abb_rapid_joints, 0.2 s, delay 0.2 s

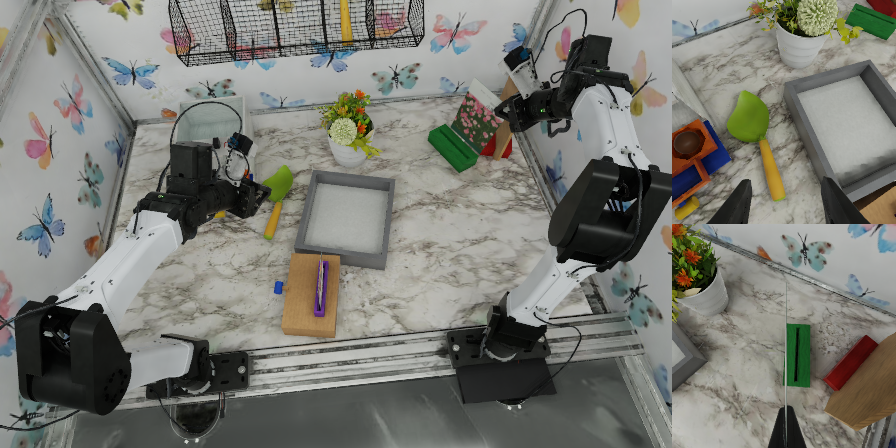R joints -21 100 92 -50 -33 -39, 432 -373 244, 63 36 -69, 48 -88 -2, 0. L joints -16 72 51 -22 19 10, 325 159 194, 58 -49 -65, -59 -80 8, 49. Camera -170 22 860, 51 -3 -86, -9 -100 -3
T_ROB_R: MoveAbsJ [-21.0,99.7,92.1,-49.6,-33.0,-39.5], vmax, fine, tool0;
T_ROB_R: g_MoveTo 0.0;
T_ROB_L: MoveAbsJ [-16.0,71.9,50.5,-21.9,18.9,9.8], vmax, fine, tool0;
T_ROB_L: g_MoveTo 49.3;

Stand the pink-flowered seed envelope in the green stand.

T_ROB_R: MoveAbsJ [-17.3,107.4,94.3,-41.2,-27.1,-32.9], vmax, fine, tool0;
T_ROB_L: MoveAbsJ [-27.0,81.8,43.8,-6.3,-7.2,-8.2], vmax, fine, tool0;
T_ROB_L: g_MoveTo 50.2;
